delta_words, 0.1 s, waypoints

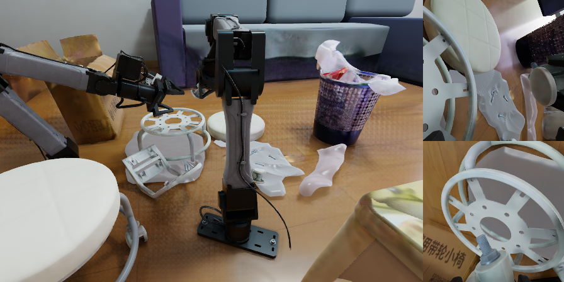R -38 239 772, -37 86 35, 19 44 -88, 43. L -131 266 747, 79 39 47, 54 -80 -25, 87. Camera 488, 0 50 86, 100 0 0

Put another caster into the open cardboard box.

R left 6 up 2 away 2 tipleft 1 close 19 L right 8 up 29 away 2 tipaway 3 tipright 6 open 1
